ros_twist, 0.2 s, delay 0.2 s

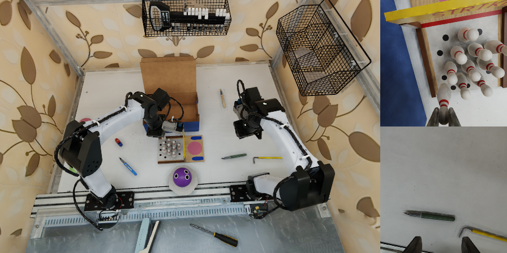R 221 -266 144, 17 5 -98, 25 -97 0, 40. L 259 76 94, -2 -17 -99, -98 18 -1, 11. Camera -141 -33 889, 48 -2 -88, -6 -100 -1

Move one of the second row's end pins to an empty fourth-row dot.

right_twist: {linear: {x: 0.000, y: 0.000, z: 0.000}, angular: {x: 0.00, y: 0.00, z: 0.00}}
right_gripper: {position: 0.040}
left_twist: {linear: {x: 0.000, y: 0.000, z: -0.020}, angular: {x: 0.00, y: 0.00, z: 0.00}}
left_gripper: {position: 0.000}
